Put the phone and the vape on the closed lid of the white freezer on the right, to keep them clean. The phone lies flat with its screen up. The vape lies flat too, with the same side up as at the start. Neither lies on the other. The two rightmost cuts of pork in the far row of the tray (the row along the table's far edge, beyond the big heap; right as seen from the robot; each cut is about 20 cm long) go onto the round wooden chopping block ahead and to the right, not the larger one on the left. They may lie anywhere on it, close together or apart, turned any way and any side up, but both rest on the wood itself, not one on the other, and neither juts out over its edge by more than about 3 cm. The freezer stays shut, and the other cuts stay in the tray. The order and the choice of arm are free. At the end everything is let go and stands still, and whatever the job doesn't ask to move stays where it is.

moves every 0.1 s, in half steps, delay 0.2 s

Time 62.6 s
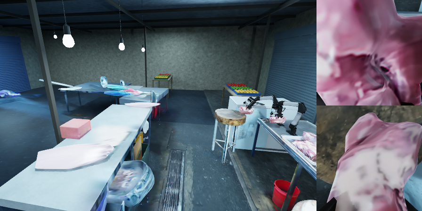C517 R872727908452584524539496592065 L941730807500600498517502599060

R411388536512494551490 L513500518508494513490
R396390549512494551490 L526510522506494511490
R411388538512494551490 L511512519506494511490
R399390550512496549490 L525524520506494511490
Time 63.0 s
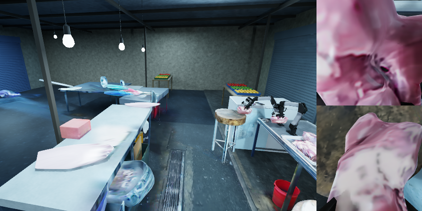C517 R867729913452584525540496592065 L948731809500600498517502599060

R415390540512494549490 L512516522508496511490
R424386530512494549490 L500510524510496513490
R422390532512494549490 L490524524510496513490
R411390540511496547490 L490540524510496513490
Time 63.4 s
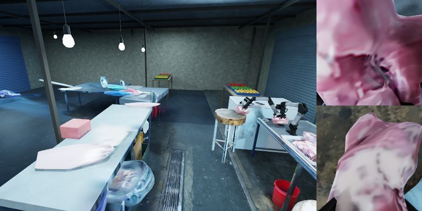C517 R861731918451583526541496591065 L955734808501600496517504599060

R413388538512494549490 L489536520508498513490
R415390538512496549490 L490534524508500513490
R433388527511496545490 L484518529512500512490
R430388529511496547490 L482524529512500512490
